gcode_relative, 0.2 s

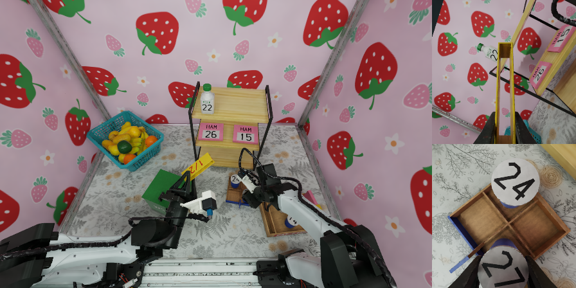R 272 -197 53, 37 33 -87, 66 -75 -1, 46. L 227 23 297, 95 -25 18, 6 -43 -90, 17. Camera -52 -59 791, 63 0 -77, -1 -100 0

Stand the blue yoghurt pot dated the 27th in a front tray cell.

T1 G91 G1 X0.0 Y0.0 Z0.0 A0.0 B0.0 C0.0 S60.1
T2 G91 G1 X0.0 Y0.0 Z0.0 A0.0 B0.0 C0.0 S0.0
